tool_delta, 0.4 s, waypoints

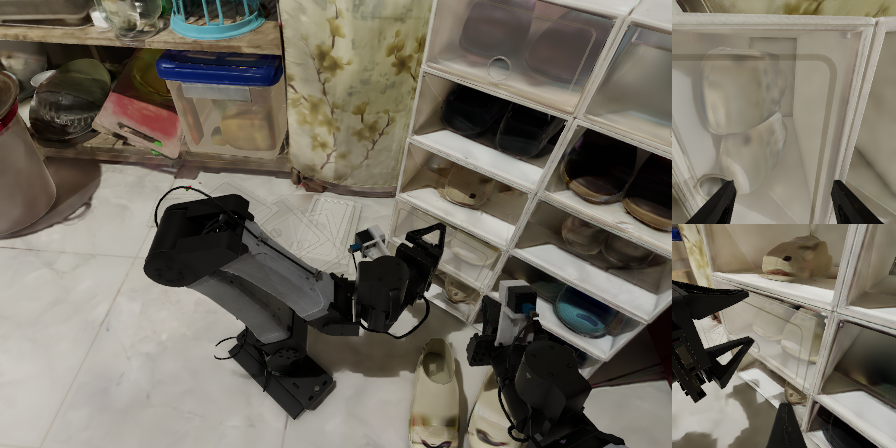R 243 592 362, -6 16 98, 100 -1 7, 0. L 178 586 484, 61 1 79, 3 -100 -2, 70. Camera 786, 0 74 67, 100 0 0

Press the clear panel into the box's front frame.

R511488543502504501500 L501499503499500498494
